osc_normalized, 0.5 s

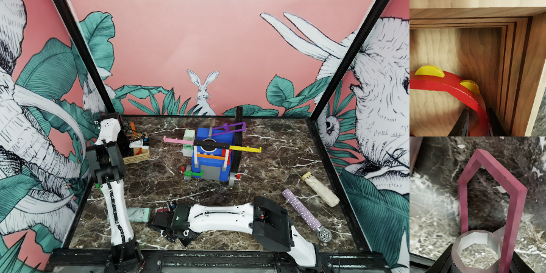R 110 92 35, 21 -11 -97, 63 -75 22, 53. L 457 418 19, -5 -10 -99, -97 -25 7, 22. Camera -122 55 888, 63 0 -77, 0 -100 1

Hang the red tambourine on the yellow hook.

[0.000, 0.000, 0.000, 0.000, 0.000, 0.000, 0.07, 0.001, 0.000, 0.001, 0.000, 0.000, 0.000, 0.55]
